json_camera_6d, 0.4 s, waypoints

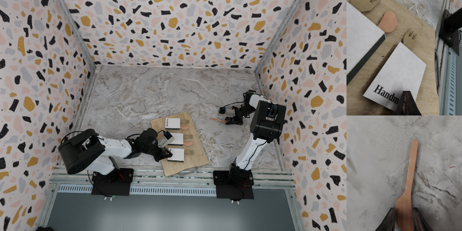R 321 35 1077, -44 43 79, 10 -85 52, 25. L -16 205 944, 79 35 50, 37 38 -85, 0. Camera 960, 2 -50 -87
{"right": {"position": [0.321, 0.035, 1.077], "rotation": [-0.893, -0.309, -0.328, 0.103, -0.849, 0.519], "gripper": 0.025}, "left": {"position": [-0.016, 0.205, 0.944], "rotation": [0.487, -0.855, -0.177, 0.366, 0.384, -0.848], "gripper": 0.000}}

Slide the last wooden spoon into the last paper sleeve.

{"right": {"position": [0.298, 0.061, 0.994], "rotation": [-0.899, -0.281, -0.336, 0.076, -0.856, 0.511], "gripper": 0.010}, "left": {"position": [-0.020, 0.205, 0.950], "rotation": [0.496, -0.854, -0.159, 0.398, 0.386, -0.832], "gripper": 0.000}}
